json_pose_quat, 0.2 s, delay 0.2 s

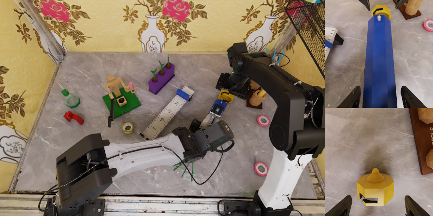R 452 -275 75, 21 -10 -97, -45 -89 -1, 75. L 272 -158 99, 61 -36 -70, -51 -86 0, 60. Camera 10 -9 726, 49 3 -87, 2 -100 -2
{"right": {"position": [0.452, -0.275, 0.075], "rotation": [0.023, 0.966, -0.232, 0.115], "gripper": 0.075}, "left": {"position": [0.272, -0.158, 0.099], "rotation": [0.100, 0.890, -0.246, 0.372], "gripper": 0.060}}

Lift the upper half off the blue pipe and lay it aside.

{"right": {"position": [0.454, -0.270, 0.091], "rotation": [0.011, 0.964, -0.229, 0.135], "gripper": 0.076}, "left": {"position": [0.272, -0.157, 0.099], "rotation": [0.099, 0.890, -0.245, 0.372]}}
